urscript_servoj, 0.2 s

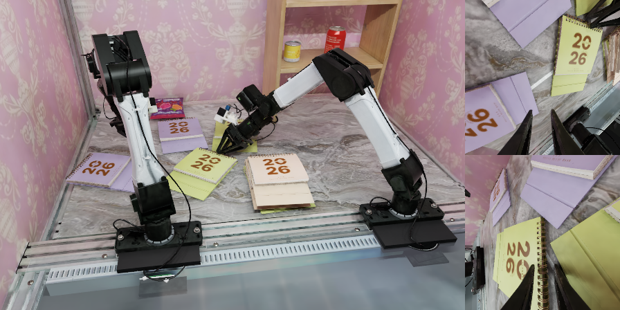R joints 41 133 89 -10 -37 12, 348 115 22, -2 75 -66, 62 -50 -60, 29. L joints 19 109 85 -80 19 51, 298 352 108, -11 -36 -93, -49 -79 37, 28. Camera -635 224 657, 83 -12 -55, -14 -99 0
servoj([0.7115, 2.3235, 1.5450, -0.1769, -0.6426, 0.2180]) # right
rq_move(176) # right
servoj([0.3271, 1.8963, 1.4750, -1.3936, 0.3302, 0.8960]) # left
rq_move(180) # left

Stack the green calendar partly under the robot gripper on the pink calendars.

servoj([0.7319, 2.3382, 1.5457, -0.1963, -0.6105, 0.1981]) # right
rq_move(175) # right
rq_move(177) # left
